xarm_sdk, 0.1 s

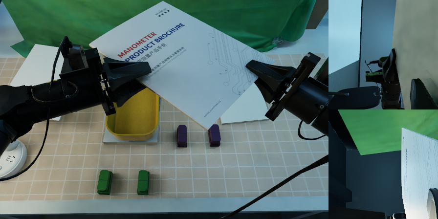R 289 -154 392, 71 71 -3, -11 7 -99, 4. L 263 46 406, 35 -94 -3, 5 -1 100, 25. Camera -4 5 732, 52 1 -86, 1 -100 -1
right.set_servo_cartesian([288.7, -154.2, 392.0, -91.6, 7.6, -45.2])
right.set_gripper_position(37)
left.set_servo_cartesian([262.6, 45.8, 405.9, 91.5, 2.7, 20.7])
left.set_gripper_position(211)

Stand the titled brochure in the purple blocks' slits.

right.set_servo_cartesian([288.7, -154.3, 391.9, -91.6, 7.6, -45.3])
right.set_gripper_position(0)
left.set_servo_cartesian([264.5, 42.6, 401.9, 92.1, 3.0, 20.7])
left.set_gripper_position(138)
